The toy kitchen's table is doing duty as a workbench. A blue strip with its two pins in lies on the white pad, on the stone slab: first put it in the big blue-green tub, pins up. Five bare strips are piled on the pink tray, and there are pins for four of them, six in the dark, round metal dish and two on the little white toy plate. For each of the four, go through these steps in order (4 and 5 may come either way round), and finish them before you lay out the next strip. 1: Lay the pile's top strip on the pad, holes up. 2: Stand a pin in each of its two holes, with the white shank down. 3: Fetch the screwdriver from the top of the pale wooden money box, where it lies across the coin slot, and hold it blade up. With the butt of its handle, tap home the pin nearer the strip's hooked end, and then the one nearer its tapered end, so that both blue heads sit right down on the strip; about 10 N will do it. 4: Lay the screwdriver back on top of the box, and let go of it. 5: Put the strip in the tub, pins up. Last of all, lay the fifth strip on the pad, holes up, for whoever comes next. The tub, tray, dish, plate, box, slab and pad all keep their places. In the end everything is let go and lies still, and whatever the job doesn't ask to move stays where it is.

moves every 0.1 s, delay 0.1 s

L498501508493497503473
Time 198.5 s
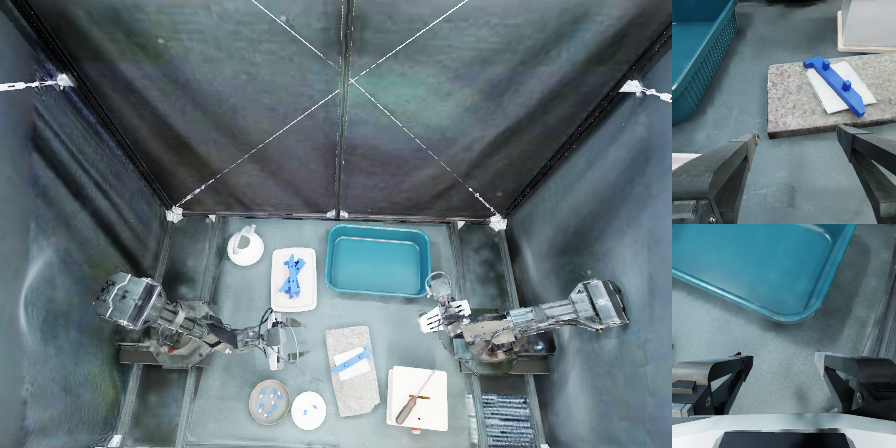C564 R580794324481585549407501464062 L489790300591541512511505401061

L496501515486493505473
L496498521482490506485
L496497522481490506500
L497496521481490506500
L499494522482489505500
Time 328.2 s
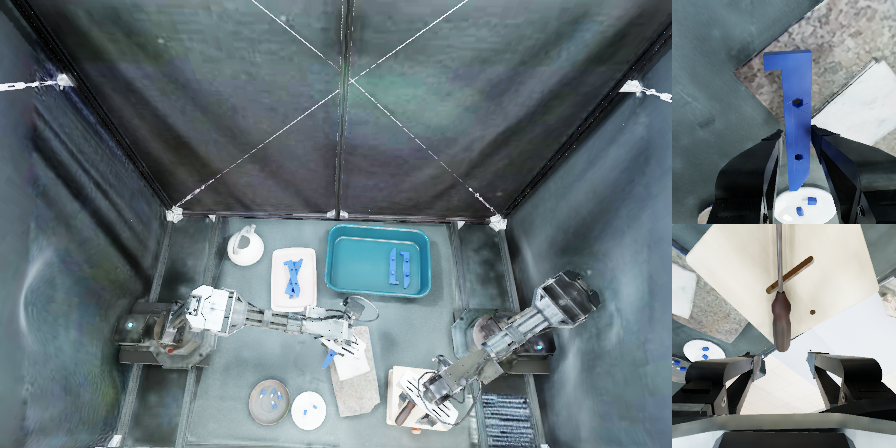C564 R554775250478594474424500565046 L509801294497600501589503454019

L528500477500500498490
L524499479
L518496484
L514497489
L512499490
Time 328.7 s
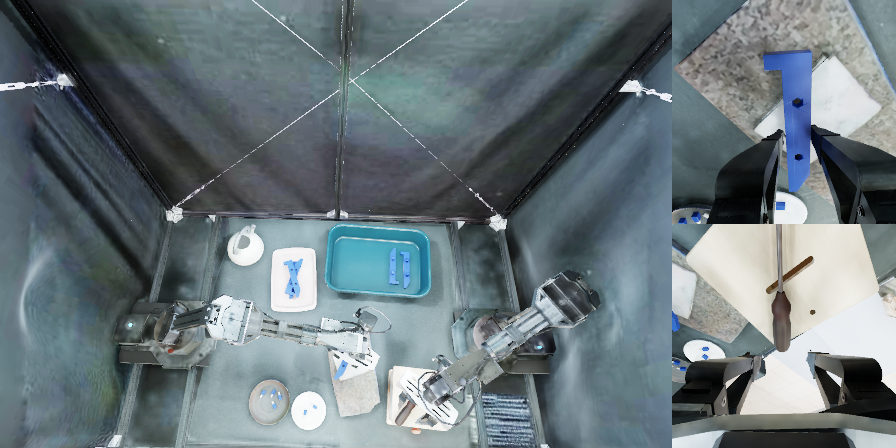C564 R554775250478594474424500565046 L517804288497600501589503455019

L510499491
L508499493
L507498493
L507498495
L506498495
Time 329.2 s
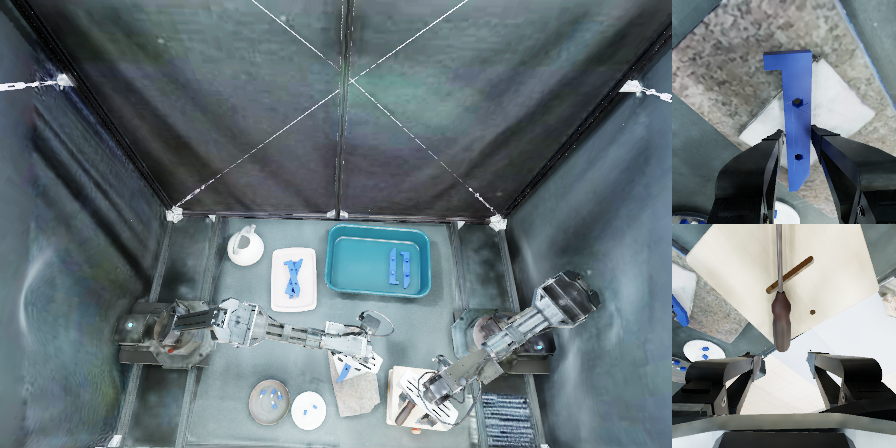C564 R554775250478594474424500565046 L519807287497600501589504455019

L505498495499500497490
L504499495
L503499496
L501498496
L501498497
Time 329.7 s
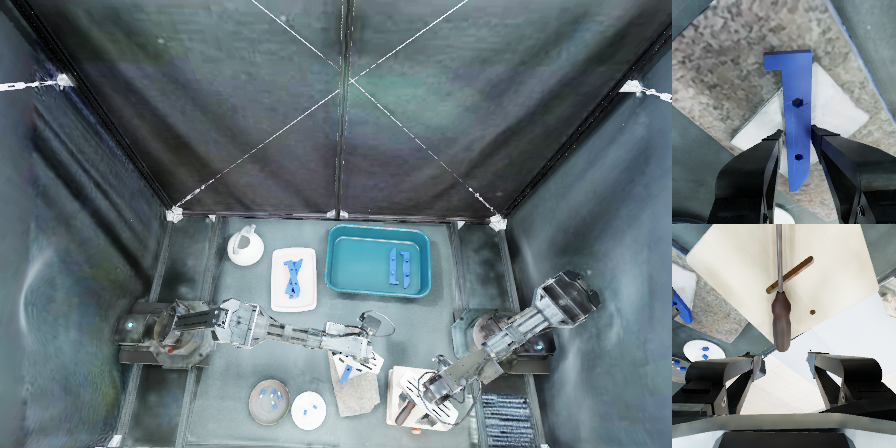C564 R554775250478594474424500565046 L520808287499600501590501456019

L501498497
L501498497
L501498497
L501498497
L501498497
L501498497500501499514
L501498497500501499514
L500498497500501499511
L499497497
L500496497
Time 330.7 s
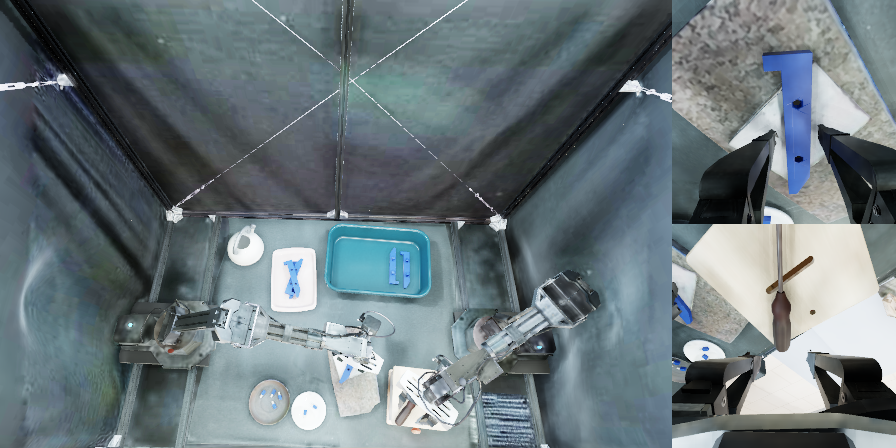C564 R554775250478594474424500565046 L520809286499600501589501455031

L501496498
L501496500
L501489500
L501482501
L502476500
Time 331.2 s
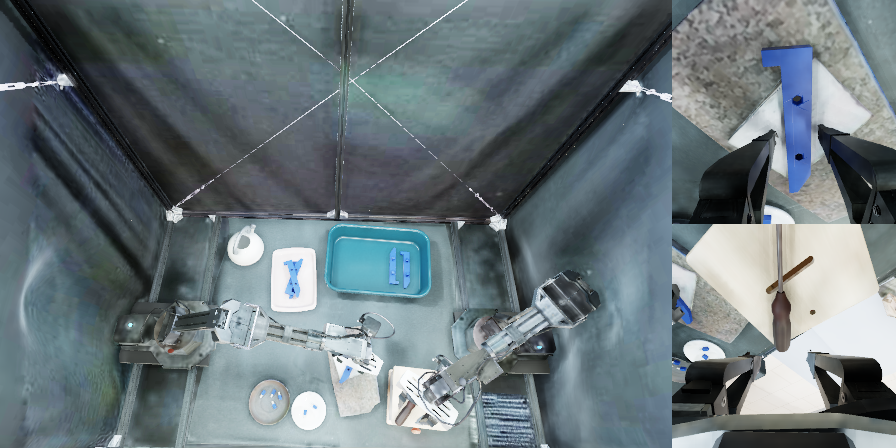C564 R554775250478594474424500565046 L519808286497600501589503455031

L504471500
L491475495498500498500
L476481491496501499500
L465487487495501501500
L474491490496501501500
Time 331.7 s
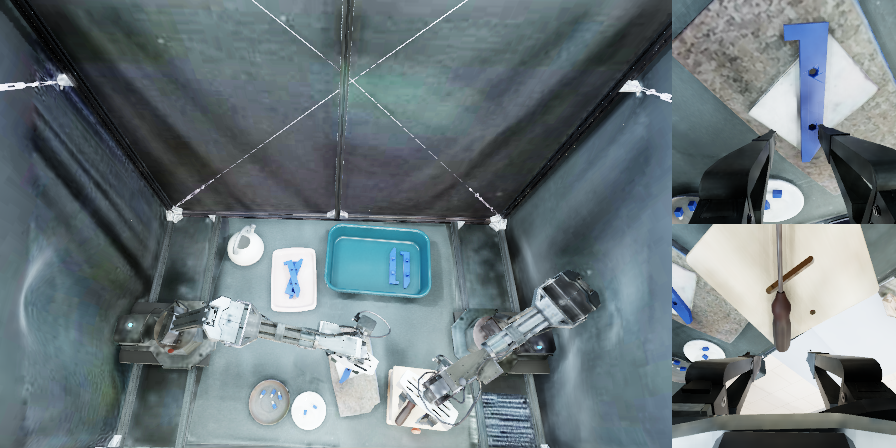C564 R554775250478594474424500565046 L512801284497600498589502455031

L473493490496501501500
L468494489495501501500
L462494487494502502500
L473495490496502501500
L473496490496501501487
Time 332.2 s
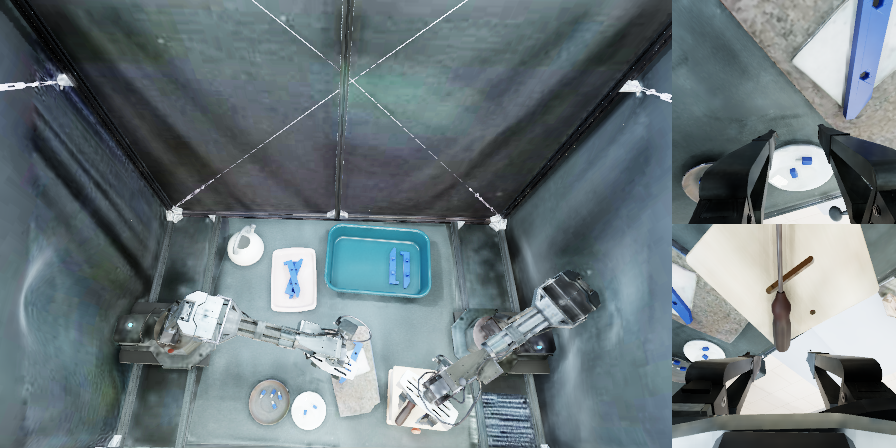C564 R554775250478594474424500565046 L499800279494599492588502453031

L467498489495501502487
L461498487494501503492
L472498490496501502500
L472500490496501502500
L467503489495501502500
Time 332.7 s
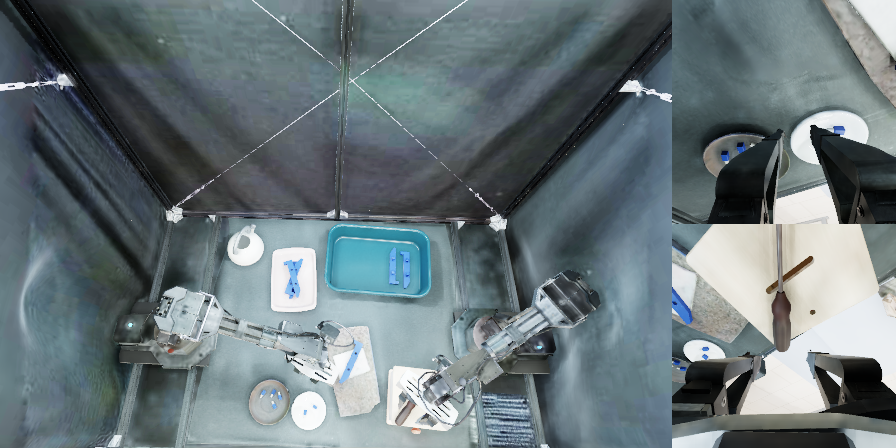C564 R554775250478594474424500565046 L486799275491599486588501452019

L461504487494502503500
L472504490496501502500
L472506491496501502500
L467510490495501503500
L464512489495501503500
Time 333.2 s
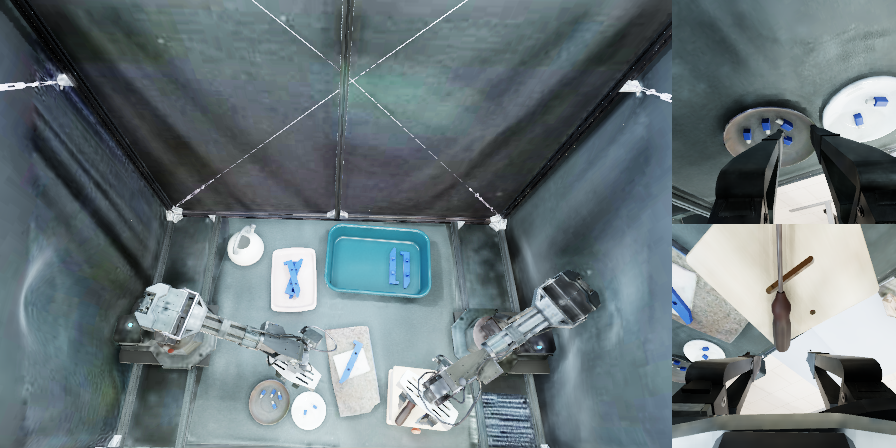C564 R554775250478594474424500565046 L472801270488597479587500451019

L473510491496501503500
L477510492496501503500
L479511494497501502500
L480510494497501502500
L483509494498501502500
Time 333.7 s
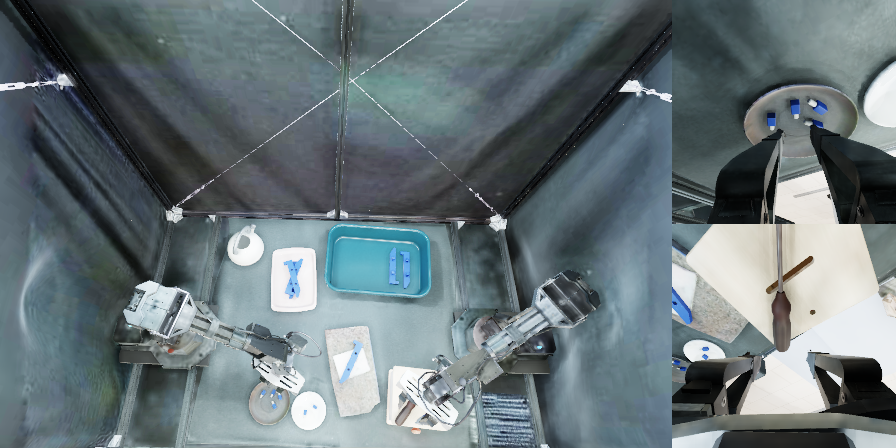C564 R554775250478594474424500565046 L462805267485596474586500450019

L486508495498500502500
L488507496
L489507497498500502500
L490507497
L490507498
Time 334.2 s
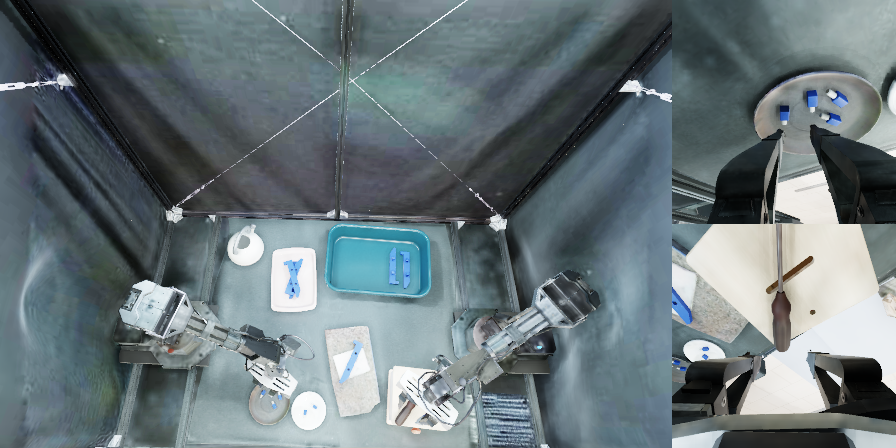C564 R554775250478594474424500565046 L457807265485595472586499450019

L490506497499500502500
L492505498
L495504498
L497503499
L497503500
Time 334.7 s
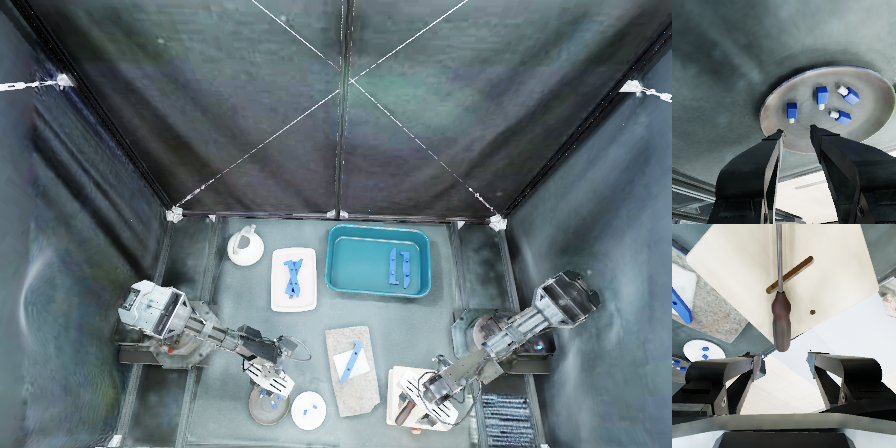C564 R554775250478594474424500565046 L455808265484594471586499449019

L497503500
L498503499
L498503500
L498503500
L498503500
L499502500
L499502500
hold
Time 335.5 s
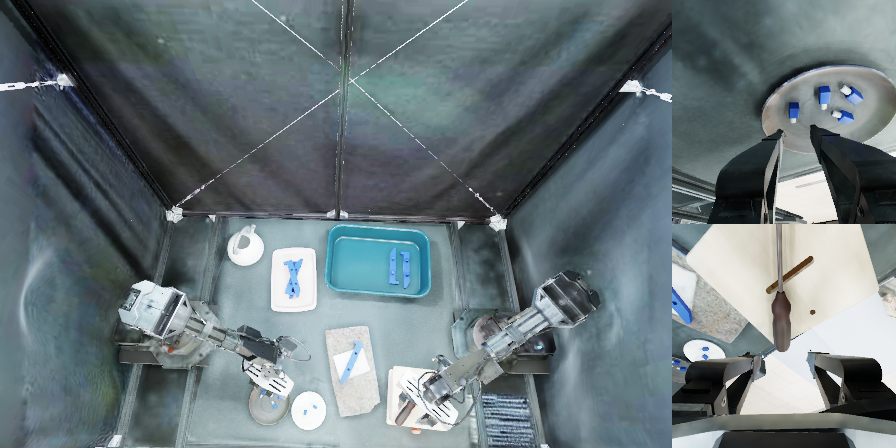C564 R554775250478594474424500565046 L455808264483594471586500449019

hold
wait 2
L500504500500504500500
L499507500500506500500
L500506500500505500500
L502505500
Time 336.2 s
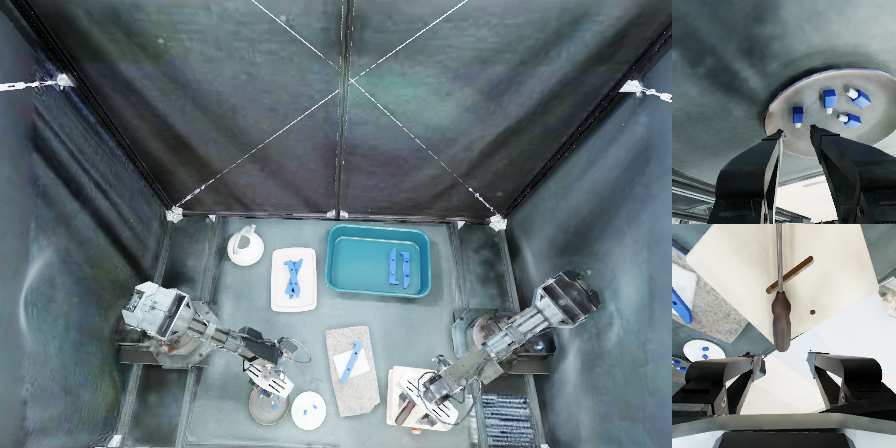C564 R554775250478594474424500565046 L454810265481594472584501445019

L503506500
L503505499
L502505499
L502506500
L501505500
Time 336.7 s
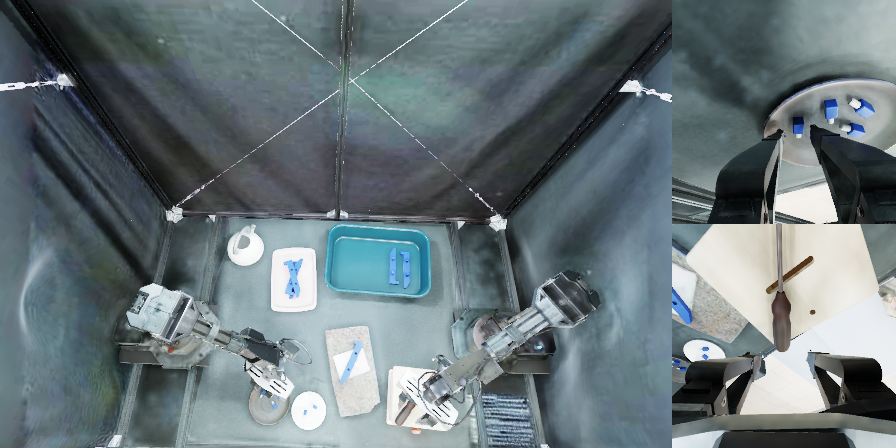C564 R554775250478594474424500565046 L454813265481594472583500444019

L501502500
L500501500500500500494
L500501500500500500494
hold
hold
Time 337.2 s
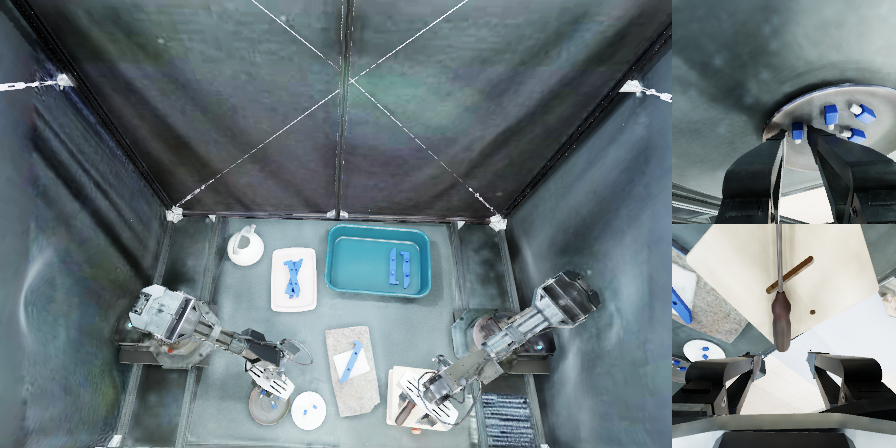C564 R554775250478594474424500565046 L455814265481594472583501444013

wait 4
L500500500500500500495
L500500500500500500495
L500500500500500500495
L500500500500500500495
L501500500500500500495
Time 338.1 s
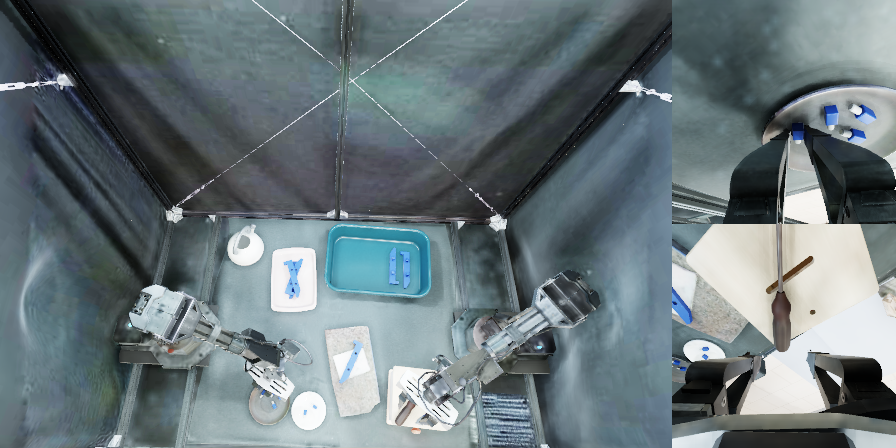C564 R554775250478594474424500565046 L455814265481594472583501444008

L500500500500500500495
L500495500500500500505
L500490500
L501485500
L503482499
L512482502499502490500
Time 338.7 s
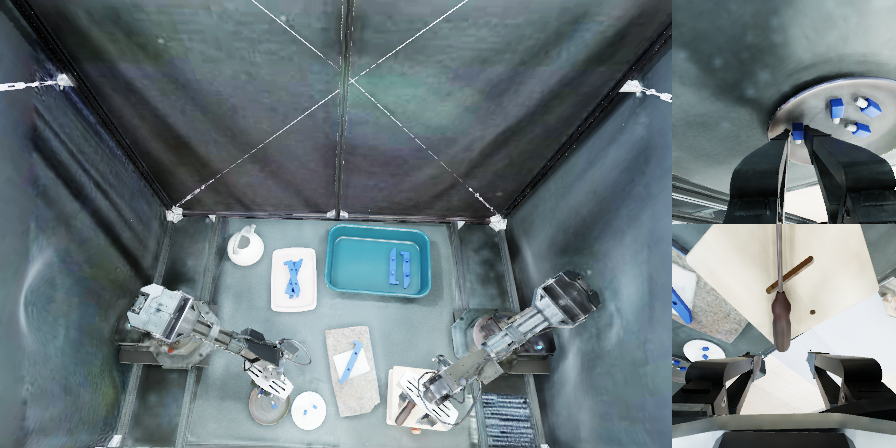C564 R554775250478594474424500565046 L453811265479594473583502444008

L522482504499504481500
L527483507499506476500
L525485509500507476500
L525486510501507477500
L526486510502507476500
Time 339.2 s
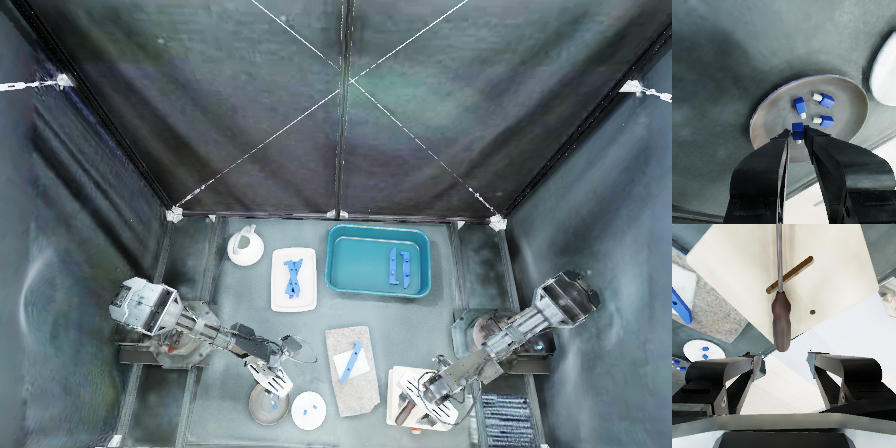C564 R554775250478594474424500565046 L462806267505596473574478436008

L527487512503507476500
L528487512503507476500
L529487512504507477500
L530487513505507477500
L532488514506507477500
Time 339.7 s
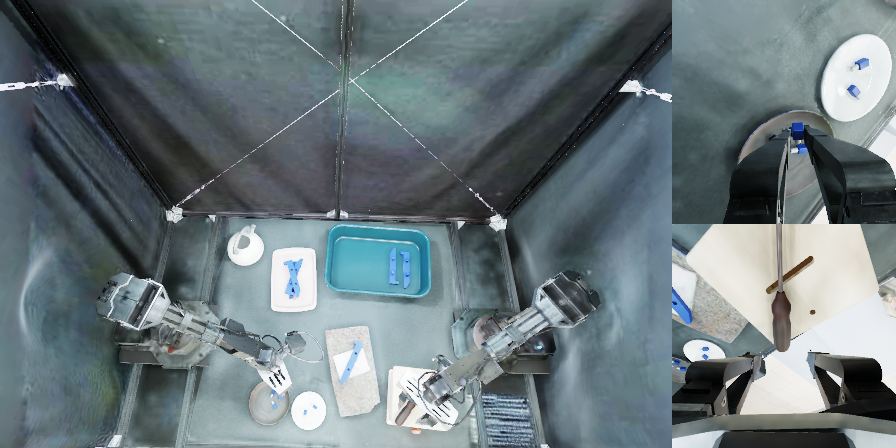C564 R554775250478594473424500565046 L473802271533591476555461426008

L535488515507507477500
L536489516508507477500
L537490516509508478500
L536494517511508479500
L537497518511507480500
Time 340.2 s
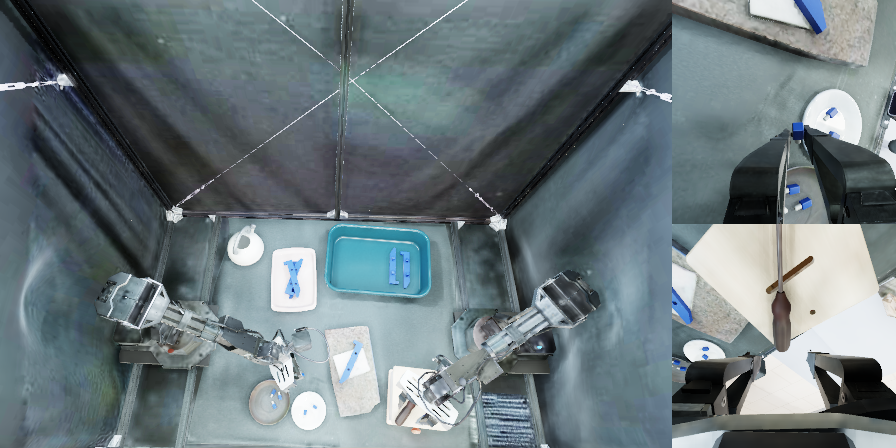C564 R554775250478594473424500565046 L487799277558579481530457415008

L537498518512507480500
L538498518512507481500
L538498517513507481500
L540497517514507480500
L542495516514507480500
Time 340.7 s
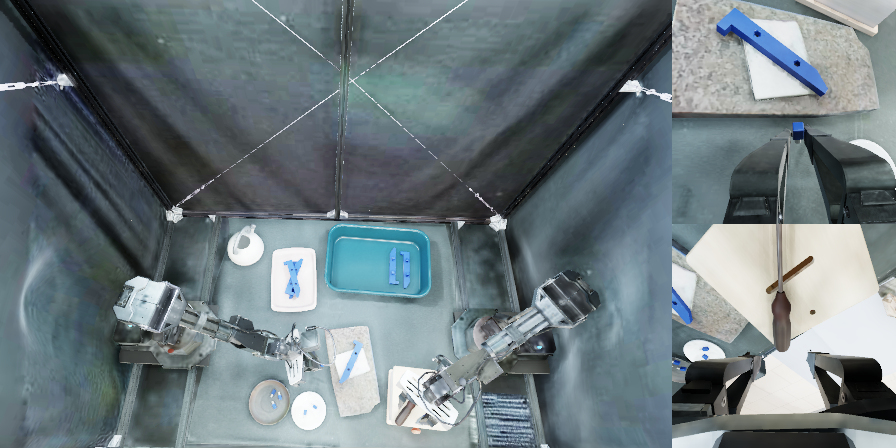C564 R554775250478594473424500565046 L501800284576564487509471405008

L542494516513506480500
L540493516512505481500
L535492514511504483500
L529492511509504485500
L521492508505502490500
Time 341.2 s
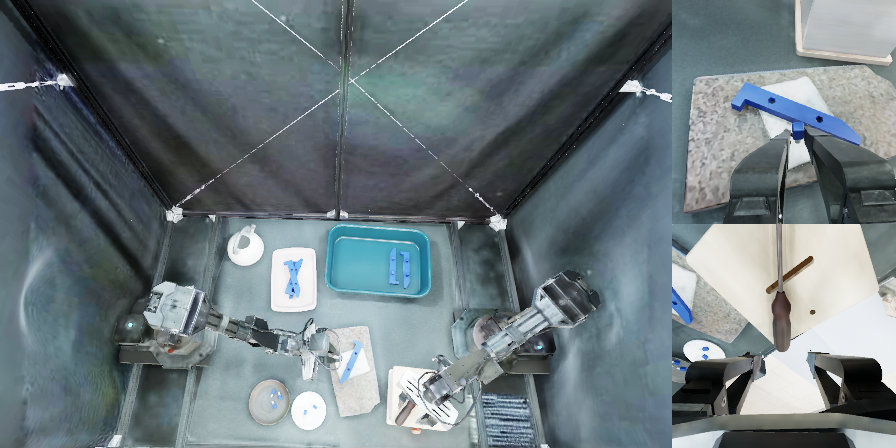C564 R554775250478594473424500565046 L515801289587548490495489401008

L519492508504501491500
L518492507504501491500
L517492507504501491500
L516492507504501492500
L516491507503501493500
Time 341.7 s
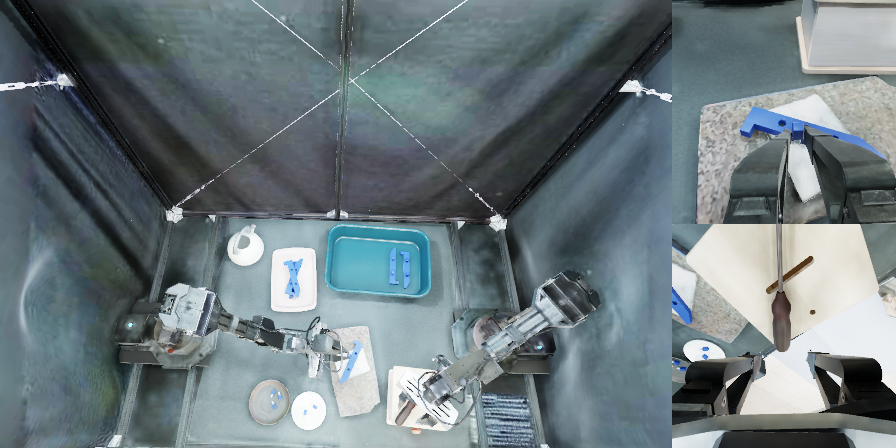C564 R554775250478594473424500565046 L519801291591541491491496400008

L515492507503500493500
L515492507503500493500
L513491506502500493500
L510490506501500495500
L508491505501499496500
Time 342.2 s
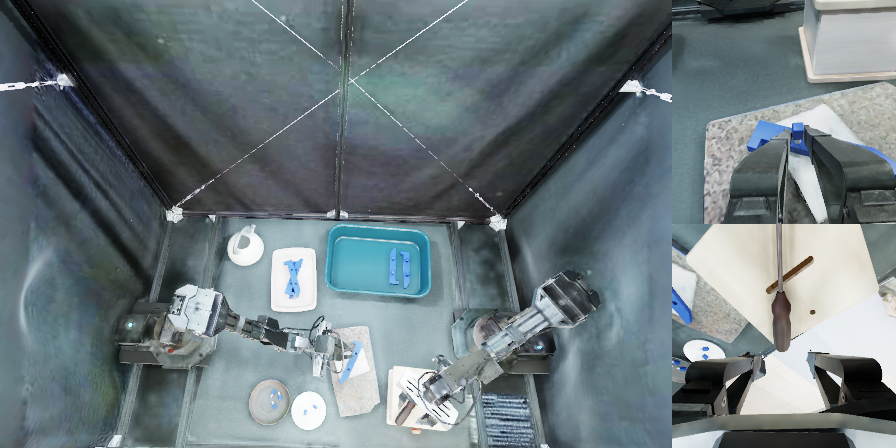C564 R554775250478594473424500565046 L522801292593536491490501401008

L507491504500499497500
L507491504500499497500
L507491502499500497500
L505492503
L503495503
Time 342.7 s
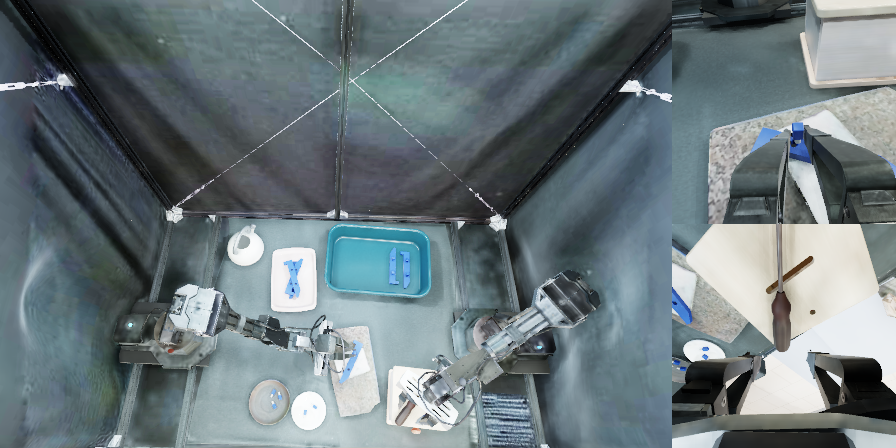C564 R554775250478594473424500565046 L524800293593535491490501401008

L502496501
L501496500
L501497500
hold
hold
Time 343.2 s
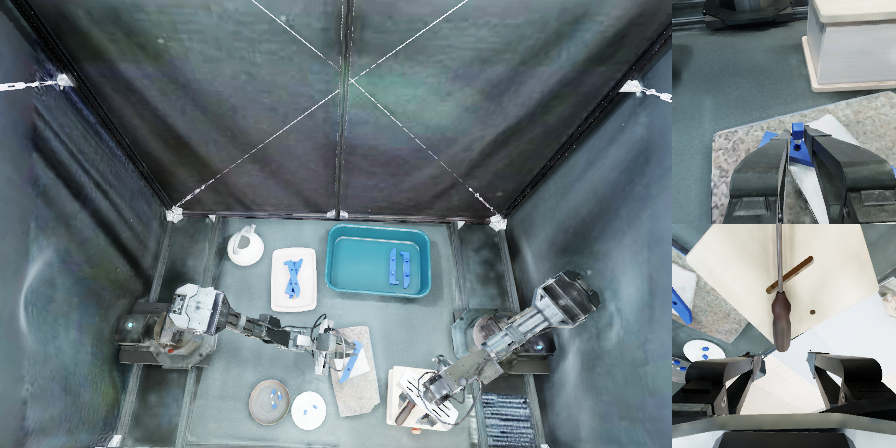C564 R554775250478594473424500565046 L524799293594534491490501401008

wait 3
L500502500
L500505499
L499507499
L499508499
L498508499
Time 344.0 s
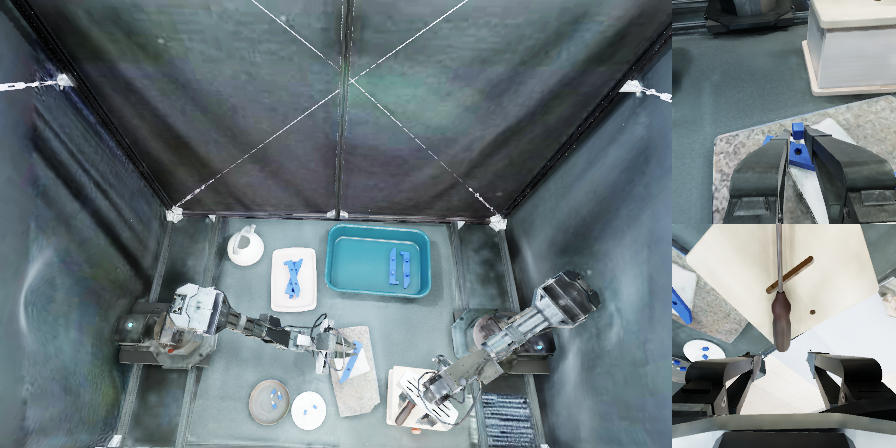C564 R554775250478594473424500565046 L525799293594533491490501401008

L498508499
L498508499
L498508499
L498506499
L499504499
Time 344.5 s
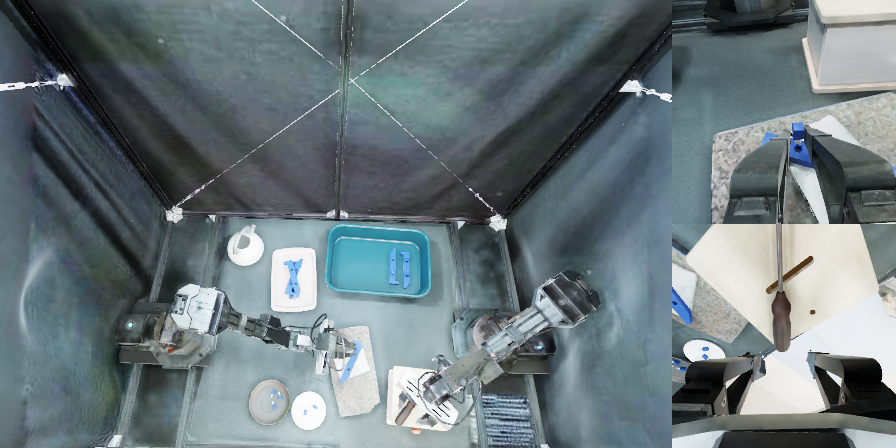C564 R554775250478594473424500565046 L524800293594533491490501401008

L499503499
L499502499
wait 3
L499503499
L499505499
L499505499
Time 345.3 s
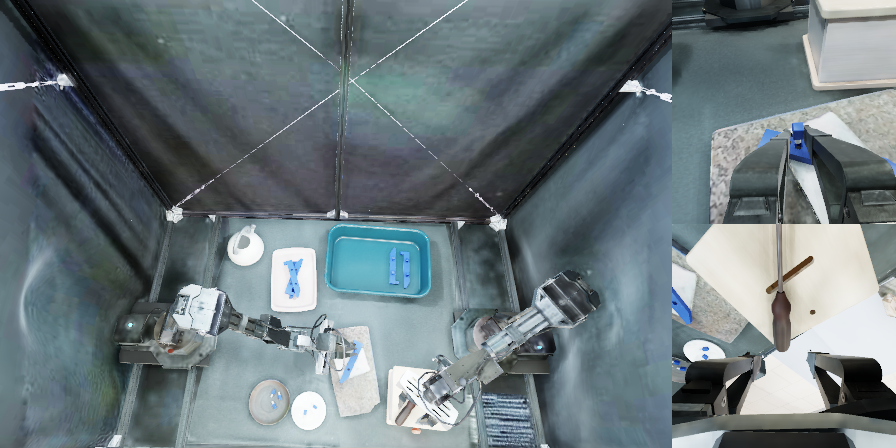C564 R554775250478594473424500565046 L524801293594534491490501400008

L499505500
L499504500
L499505499
L499505499
L499505500
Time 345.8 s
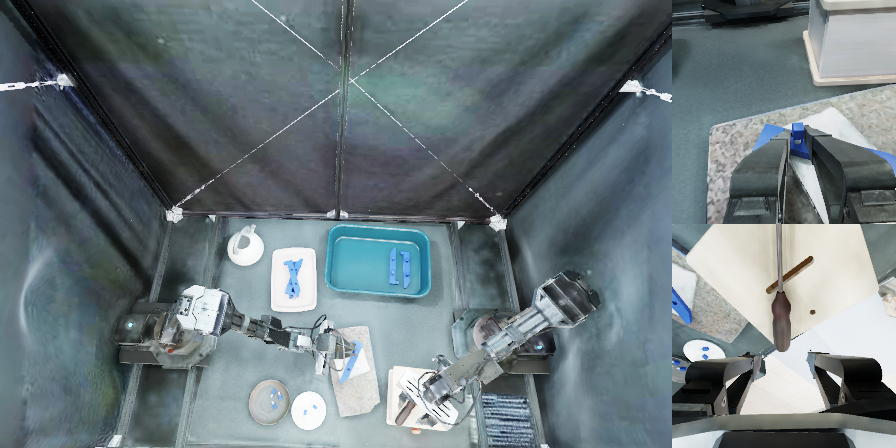C564 R554775250478594473424500565046 L524803293594534491490501400008

L499503500
L499502499
hold
hold
L499501500501500500514
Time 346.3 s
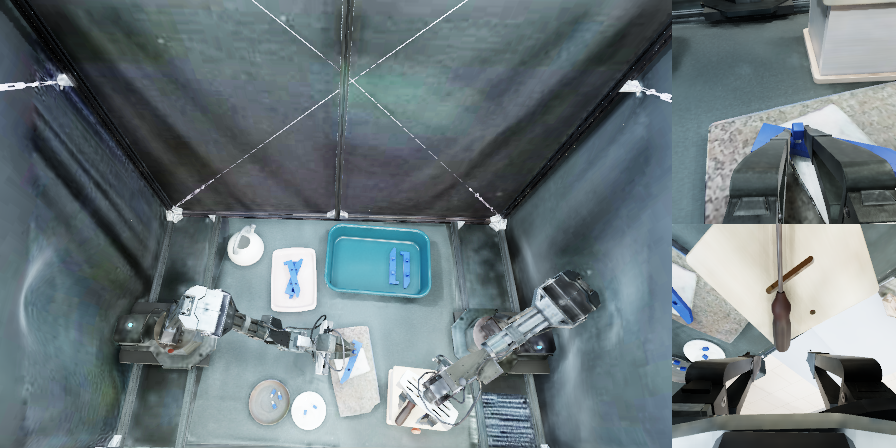C564 R554775250478594473424500565046 L524804293594534491490501400008

L499501500500500500511
L499500499500500500506
hold
hold
hold
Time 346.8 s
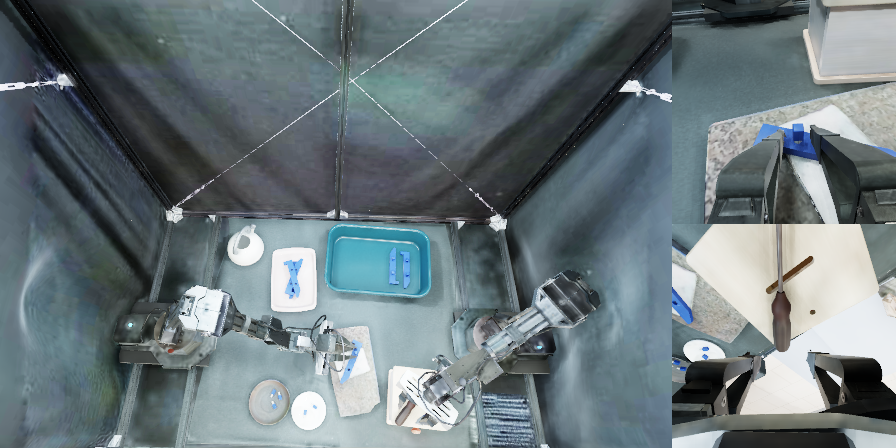C564 R554775250478594473424500565046 L524804293594533491490501400018

L490492501
L481484503
L475481495504503505500
L474484488508507511500
L473490482511510515500
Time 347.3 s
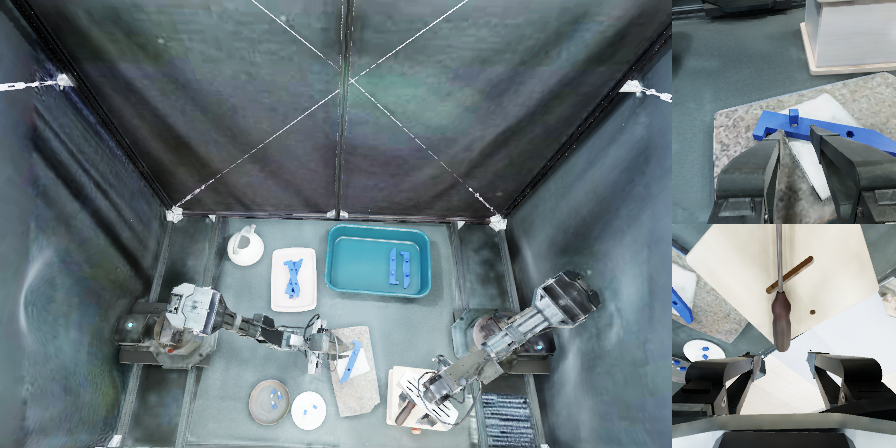C564 R554775250478594473424500565046 L516801292591541490487504401018

L472493481512511516500
L472495481512511516500
L472495482511511516500
L473496483511511515500
L474494483512512514500
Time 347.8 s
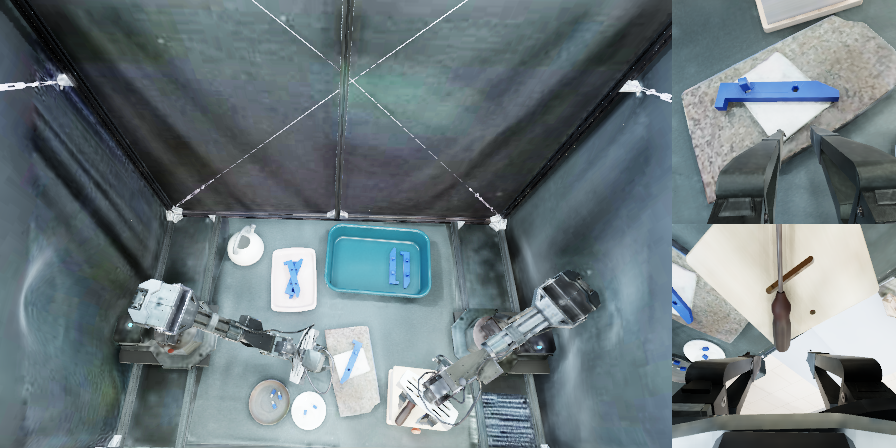C564 R554775250478594473424500565046 L503801283574565485467516407018

L476493482512512514500
L479492482511512513500
L481492483512512513500
L481493484512512513500
L481494484512512513500
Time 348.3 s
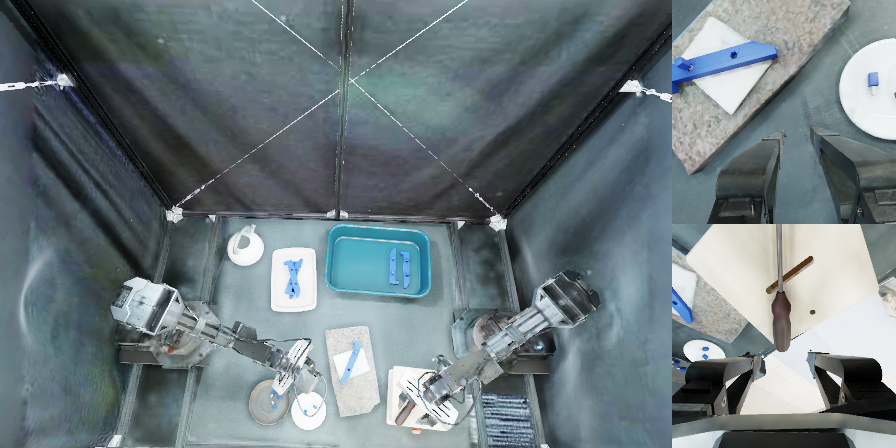C564 R554775250478594473424500565046 L492801276553584486446521419018

L482495485512513513500
L483496485512513513500
L483498486512512513500
L484502487513511514500
L485505488513511515500
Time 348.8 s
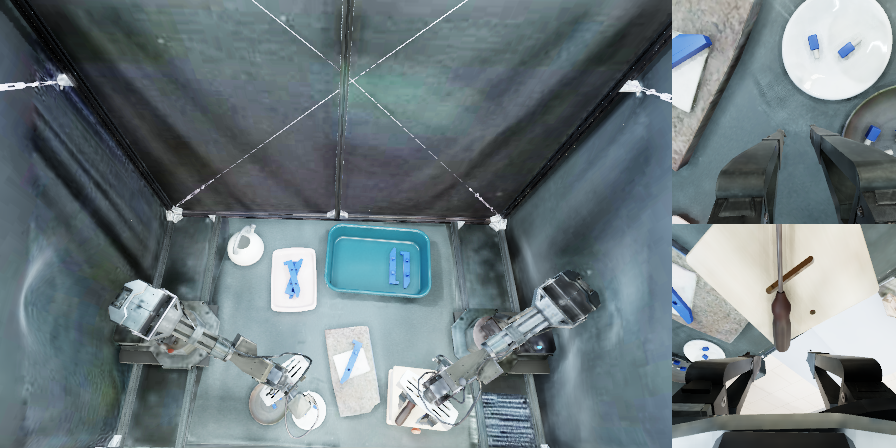C564 R554775250478594473424500565046 L482802269531595494427520435018

L486505488513511515500
L486506489513511515500
L486506489514510515500
L486506489514510514500
L492503493509507509500
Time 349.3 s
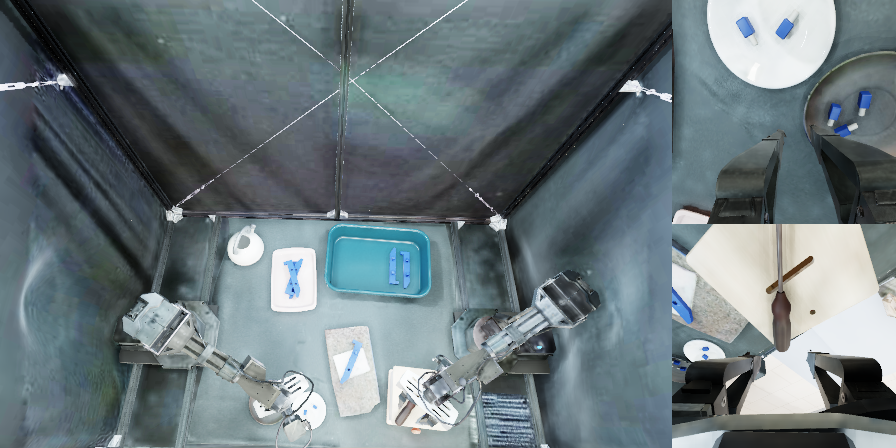C564 R554775250478594473424500565046 L474806265507599511413512452018

L494502494508506508500
L495503494508506508500
L495503494508506509500
L497501494505504506500
L498500496505503504500
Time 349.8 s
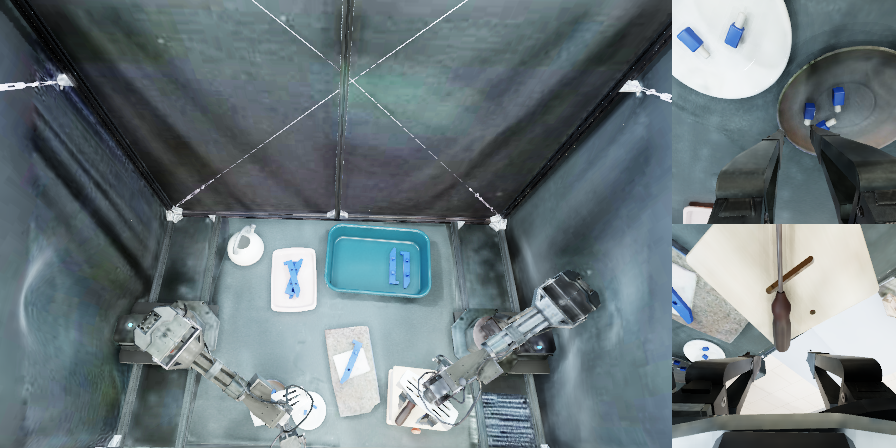C564 R554775250478594473424500565046 L471808262496598522408505461018

L498501496505503505500
L496501495506504506500
L496501494506504506500
L497501494506504505500
L499500497504503503500
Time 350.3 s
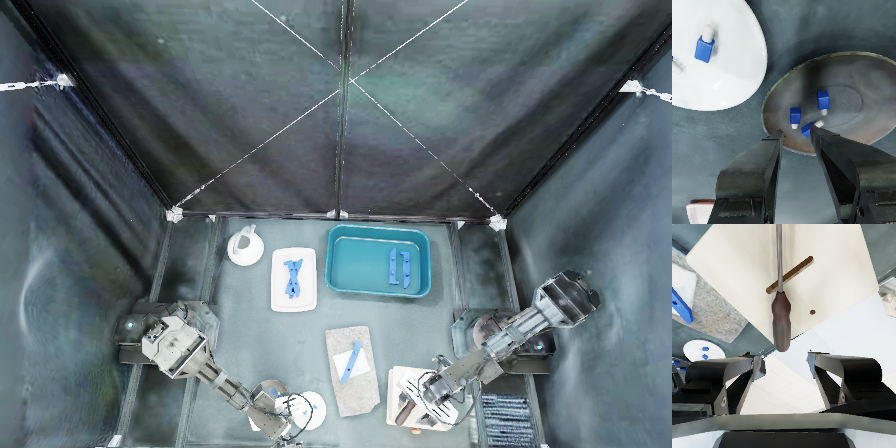C564 R554775250478594473424500565046 L468810261489595530406500466018

L501497498
L503497499
L503497499
L503497499
L503497499
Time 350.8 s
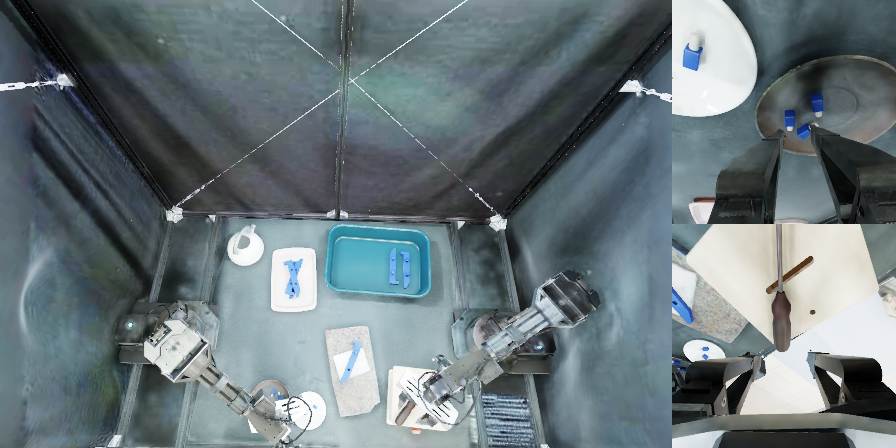C564 R554775250478594473424500565046 L468810260488594532406499467018

L502498499
L502498499
hold
hold
hold
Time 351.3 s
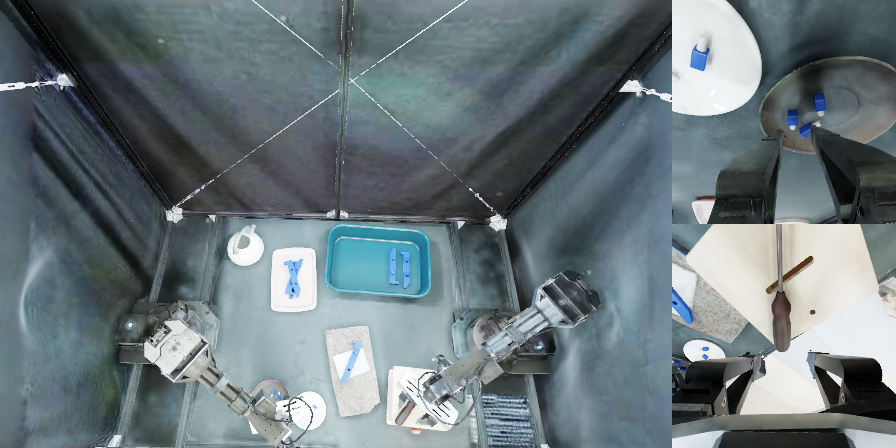C564 R554775250478594473424500565046 L469809260489594532406500467018

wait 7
L500502503500501500500
L501504506500503500500
L500504505
L499506505
L498508505
L498508505
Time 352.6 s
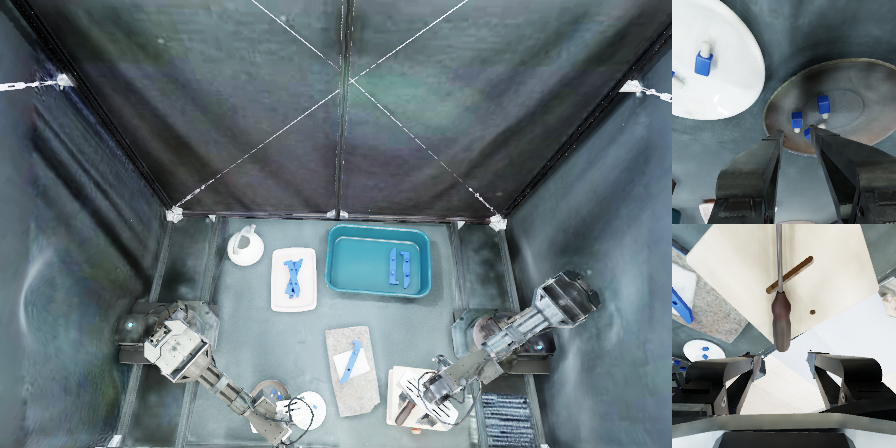C564 R554775250478594473424500565046 L469810260491595531404500471018

L497510505
L497511505
L497508505
L497505505
L498504505500499501495
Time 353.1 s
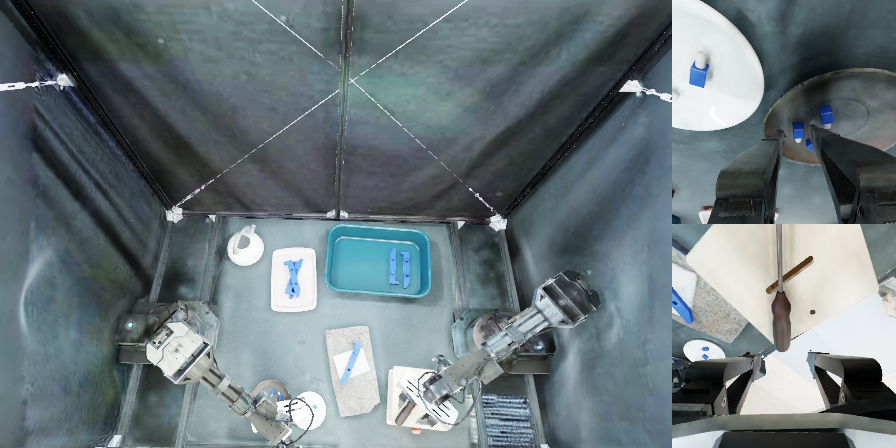C564 R554775250478594473424500565046 L469812260491595531404500471018

L498504505500499501495
L497504505
L497504505
L498503504
L499502503
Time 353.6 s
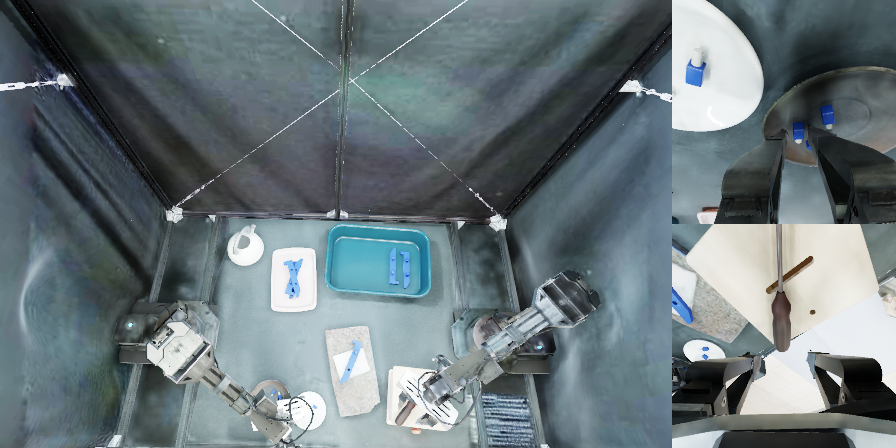C564 R554775250478594473424500565046 L469813261490594531404500471014

hold
hold
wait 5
L500500500500500500495
L500500500500500500495
L500500500500500500495
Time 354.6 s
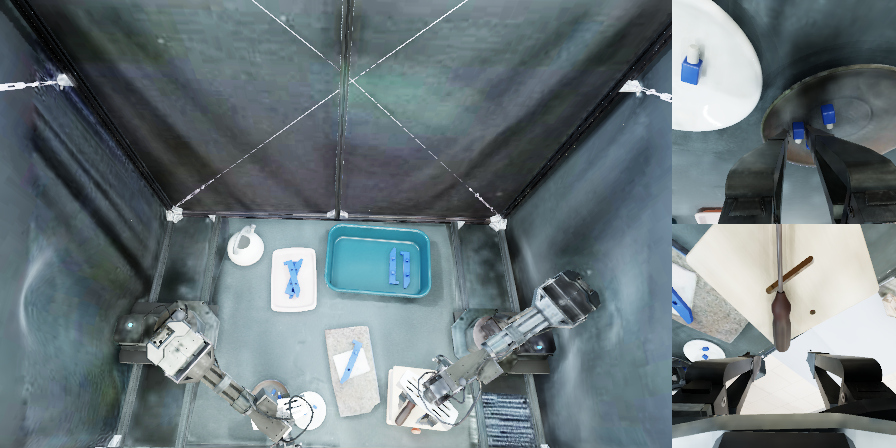C564 R554775250478594473424500565046 L469814262490594531405499470009

L500500500500500500495
L500500500500500500495
L500500500500500500495
L500500500500500500495
L500495500500500500505
L500490500
L501485499
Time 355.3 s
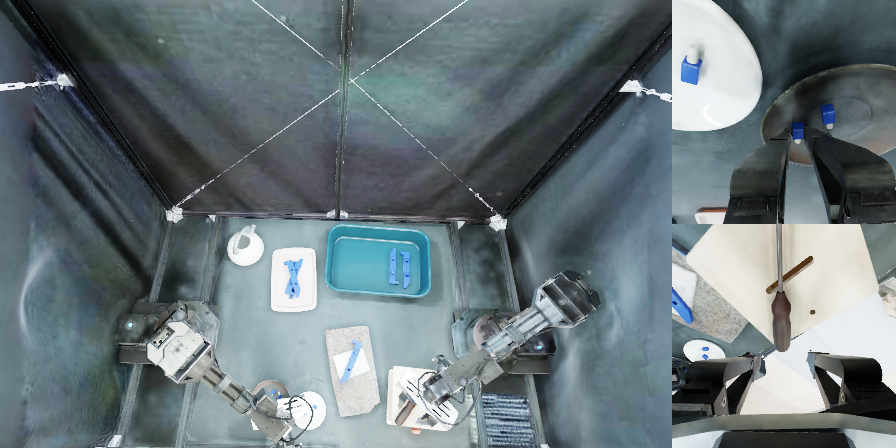C564 R554775250478594473424500565046 L468813262489594532405499470008

L502482498
L509480498494497493500
L516481498488494487500
L519482501485491483500
L519483503484490483500
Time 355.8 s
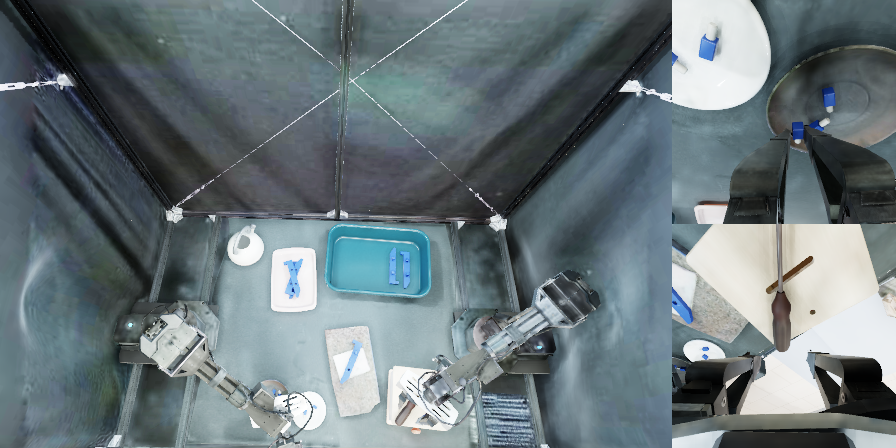C564 R554775250478594473424500565046 L471808263496597523406505465008

L518484504485491483500
L518485503485490483500
L519486503485490483500
L519486504485490483500
L519486504485489483500
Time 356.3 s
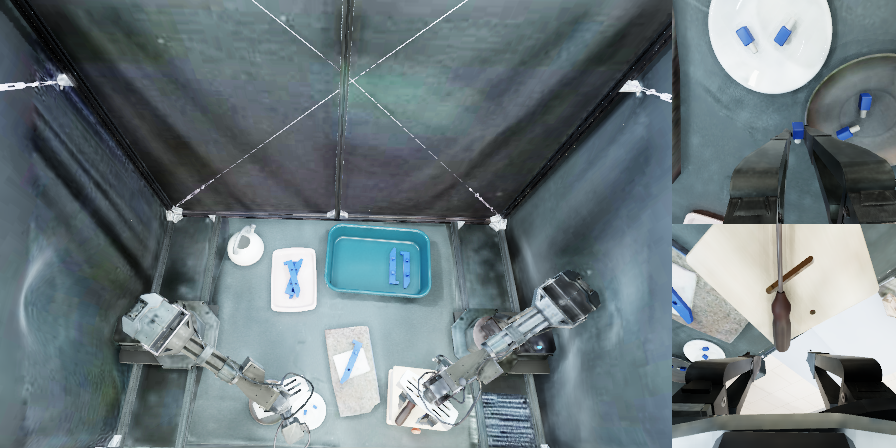C564 R554775250478594473424500565046 L478804265518598503415518450008

L520487504485489484500
L521488504485489484500
L523487504485489484500
L524488505485489484500
L525489506485488484500
